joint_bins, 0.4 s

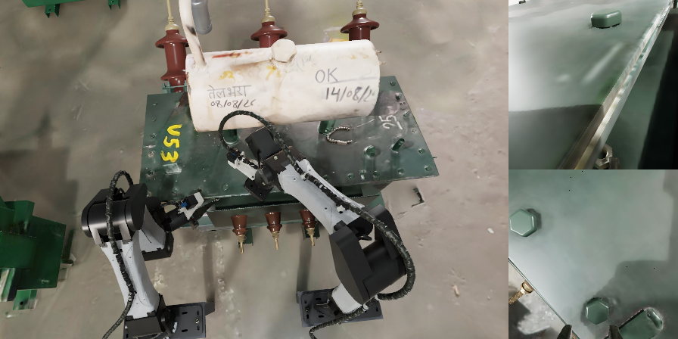R joints 25 103 71 -43 -12 -22, 332 -38 26, 15 30 -94, 76 -64 -8, 24. L joints 3 137 27 82 63 31, 329 101 -67, 46 -86 -21, -89 -45 -11, 17. Camera 58 -22 803, 38 -2 -92, -10 -100 -1

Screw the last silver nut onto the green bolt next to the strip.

128 130 122 136 128 128 66 128 128 128 128 128 128 47
